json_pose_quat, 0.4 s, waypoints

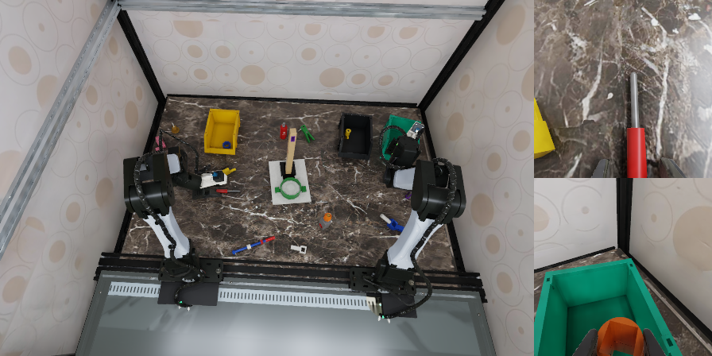R 488 -433 105, 83 -48 -27, -50 -87 2, 31. L 290 254 18, 10 -68 -73, -100 -7 -7, 37. Camera -156 48 978, 46 3 -89, 5 -100 0
{"right": {"position": [0.488, -0.433, 0.105], "rotation": [0.162, 0.771, -0.202, 0.582], "gripper": 0.031}, "left": {"position": [0.290, 0.254, 0.018], "rotation": [0.228, 0.671, -0.642, 0.292], "gripper": 0.037}}

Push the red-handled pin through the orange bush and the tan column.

{"right": {"position": [0.491, -0.433, 0.109], "rotation": [0.160, 0.767, -0.202, 0.588], "gripper": 0.000}, "left": {"position": [0.290, 0.250, 0.016], "rotation": [0.227, 0.671, -0.640, 0.298]}}
